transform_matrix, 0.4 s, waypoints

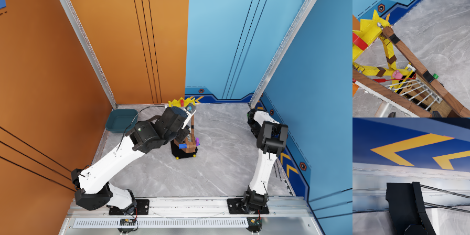R 361 -521 39, -31 -60 -74, -94 5 35, 48. L 253 25 375, 69 -41 -59, -64 -73 -25, 32. Camera -129 51 876, 64 1 -76, 0 -100 -1
right matrix: 0.172 -0.935 -0.310 0.361 -0.796 0.054 -0.603 -0.521 0.580 0.350 -0.735 0.039; gripper: 0.048
left matrix: 0.329 -0.643 0.692 0.253 -0.550 -0.726 -0.412 0.025 0.767 -0.245 -0.593 0.375; gripper: 0.032

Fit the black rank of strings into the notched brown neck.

right matrix: 0.170 -0.937 -0.305 0.354 -0.789 0.056 -0.611 -0.529 0.590 0.345 -0.730 0.036
left matrix: 0.330 -0.643 0.691 0.253 -0.552 -0.725 -0.412 0.025 0.766 -0.245 -0.594 0.374
